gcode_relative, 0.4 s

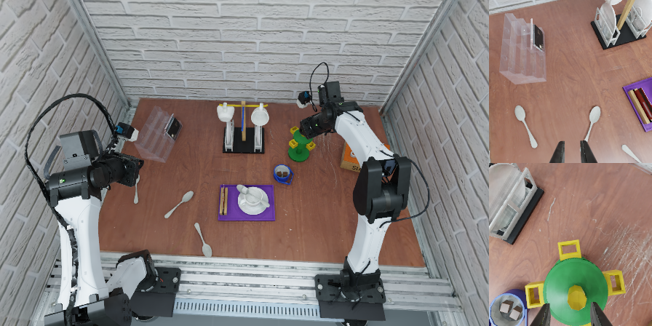R 488 -187 167, 45 26 -86, 50 -86 0, 33. L 250 312 289, 68 -20 -70, -29 -96 -1, 14. Camera -150 -5 932, 54 3 -84, 4 -100 -1

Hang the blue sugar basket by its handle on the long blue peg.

T1 G91 G1 X-32.8 Y10.5 Z-10.7 A-3.2 B4.8 C-2.5 S33.9
T2 G91 G1 X0.0 Y0.0 Z0.0 A0.0 B0.0 C0.0 S14.0
